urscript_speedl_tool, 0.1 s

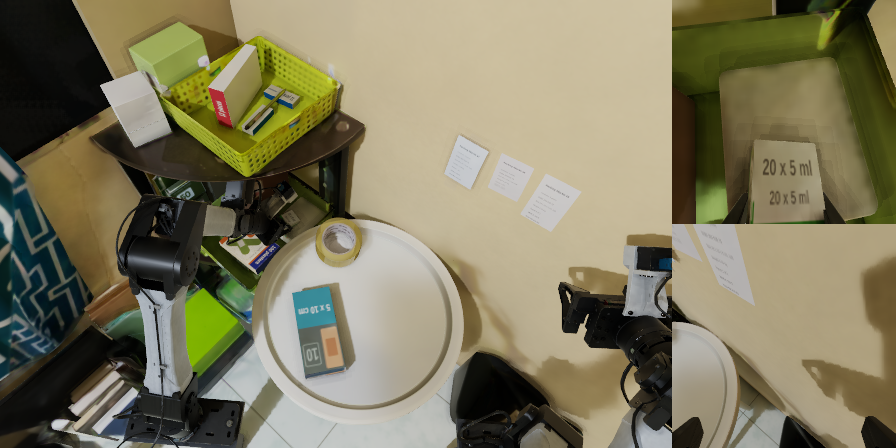R 397 566 244, 4 55 83, 100 0 -5, 95. L -122 894 565, 51 75 43, 66 -1 -75, 39. Camera 960, 1 84 53, 100 -1 0

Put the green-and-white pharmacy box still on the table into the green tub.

speedl(in_tool([0.000, 0.000, 0.000, 0.00, 0.00, 0.00]), a=5) # right
rq_move(0) # right
speedl(in_tool([0.003, -0.001, -0.003, 0.00, 0.00, 0.00]), a=5) # left
rq_move(169) # left
